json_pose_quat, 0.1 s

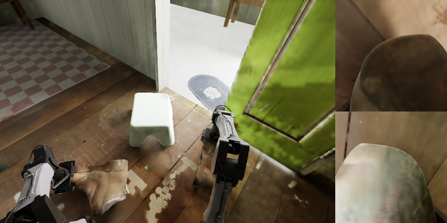R 414 -319 72, 3 -1 -100, -36 -93 0, 81. L 212 373 92, 20 3 -98, 96 19 20, 81. Camera -47 -63 859, 67 -1 -75, 0 -100 1
{"right": {"position": [0.414, -0.319, 0.072], "rotation": [0.002, 0.983, -0.183, 0.015], "gripper": 0.081}, "left": {"position": [0.212, 0.373, 0.092], "rotation": [0.067, 0.633, 0.768, 0.076], "gripper": 0.081}}

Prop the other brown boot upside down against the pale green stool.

{"right": {"gripper": 0.040}, "left": {"position": [0.250, 0.349, 0.124], "rotation": [0.177, 0.684, 0.693, 0.146], "gripper": 0.041}}
